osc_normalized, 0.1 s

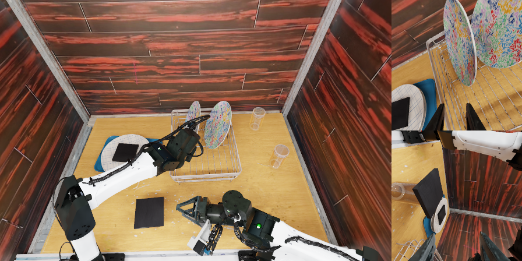R 116 -18 228, 19 95 -23, 1 23 97, 55. L 385 -15 230, 80 -8 -59, -33 -89 -33, 26. Camera -110 -69 898, 64 0 -77, -2 -100 -2

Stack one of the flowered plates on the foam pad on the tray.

[-0.024, 0.014, -0.044, -0.011, 0.010, -0.010, -0.20, 0.000, -0.073, 0.030, -0.045, -0.019, 0.016, 0.46]
